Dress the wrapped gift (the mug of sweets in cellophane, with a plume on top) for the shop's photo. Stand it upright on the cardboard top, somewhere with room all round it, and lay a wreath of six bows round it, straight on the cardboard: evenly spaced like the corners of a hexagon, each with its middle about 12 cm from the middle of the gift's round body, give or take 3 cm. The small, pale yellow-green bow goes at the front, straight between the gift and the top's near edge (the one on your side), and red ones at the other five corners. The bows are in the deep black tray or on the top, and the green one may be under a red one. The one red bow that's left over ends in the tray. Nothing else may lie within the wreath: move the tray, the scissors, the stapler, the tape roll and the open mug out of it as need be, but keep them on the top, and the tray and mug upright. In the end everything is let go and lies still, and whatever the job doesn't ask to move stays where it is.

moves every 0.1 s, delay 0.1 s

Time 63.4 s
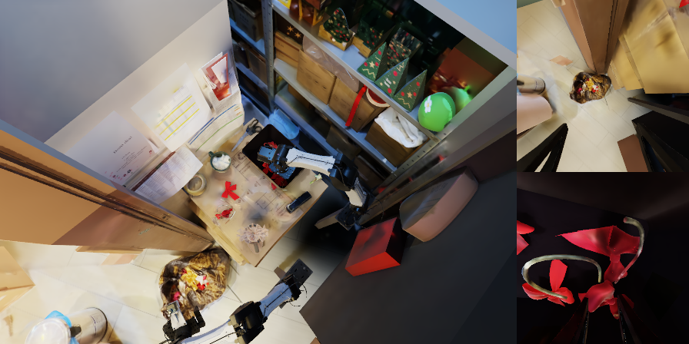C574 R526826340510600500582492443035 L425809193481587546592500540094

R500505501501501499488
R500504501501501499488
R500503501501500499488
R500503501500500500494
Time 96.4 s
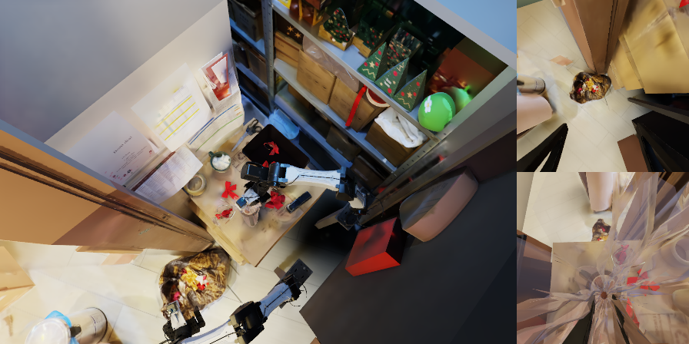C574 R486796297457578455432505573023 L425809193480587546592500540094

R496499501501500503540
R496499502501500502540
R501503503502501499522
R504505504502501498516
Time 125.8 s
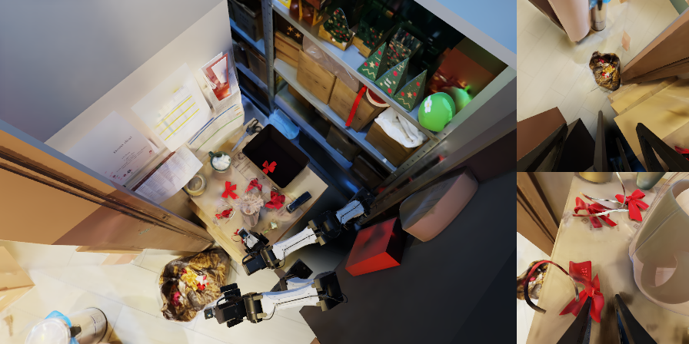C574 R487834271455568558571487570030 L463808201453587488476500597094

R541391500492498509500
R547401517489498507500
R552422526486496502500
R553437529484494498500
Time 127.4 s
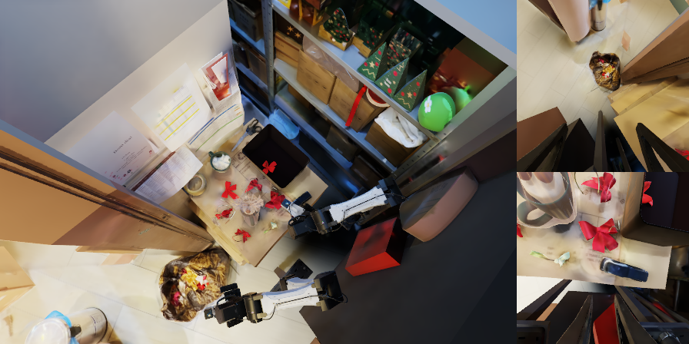C574 R537806290472591531559491580030 L463808201453587488476500597094

R490473497498500513500
R491479499499500510500
R493486499500500507500
R495493499501500503500
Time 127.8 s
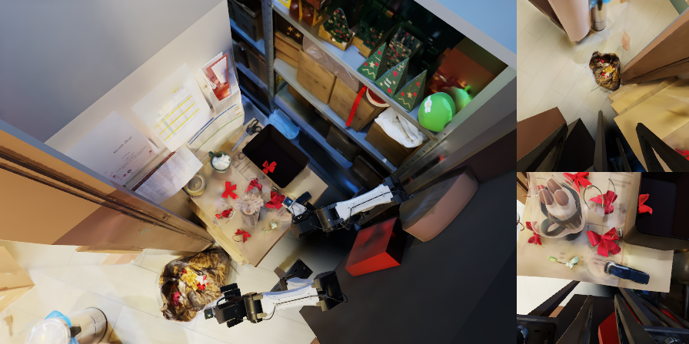C574 R535800290463588529560499580030 L463808201453587488476500597094

R498497499
hold
hold
R501502500
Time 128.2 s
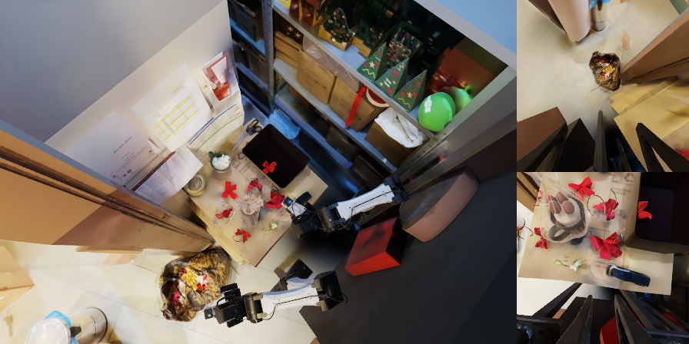C574 R534798290461587529560500580030 L463808201453587488476500597094

R501502500
R501502500
R501502500
R501502500
R501502500
R501502500
hold
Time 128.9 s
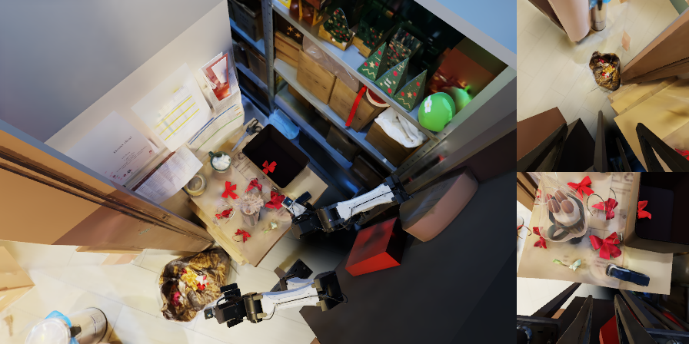C574 R534799290461587530560499580030 L463808201453587488476500597094

hold
hold
hold
hold
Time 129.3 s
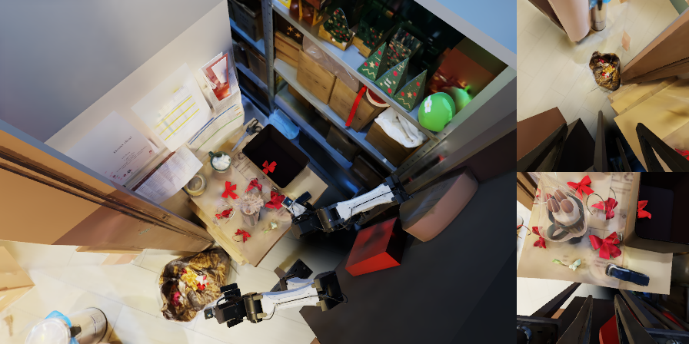C574 R534799290461587530560499580030 L463808201453587488476500597094

hold
hold
hold
hold
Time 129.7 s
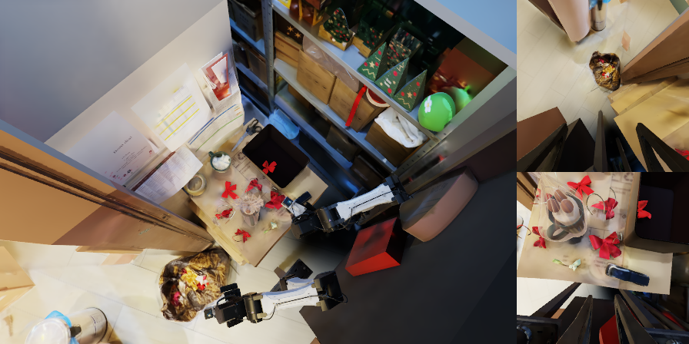C574 R534799290461587530560499580030 L463808201453587488476500597094

hold
hold
hold
hold
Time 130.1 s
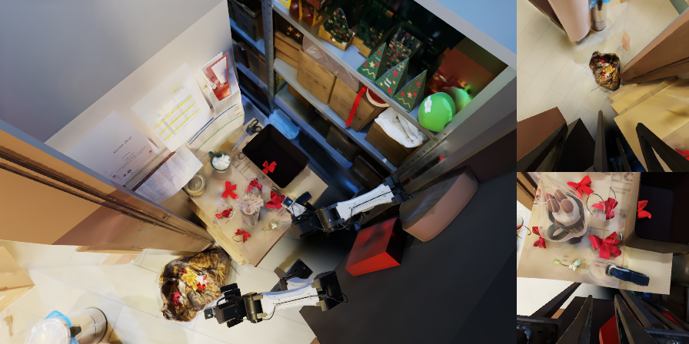C574 R534799290461587530560499580030 L463808201453587488476500597094

done
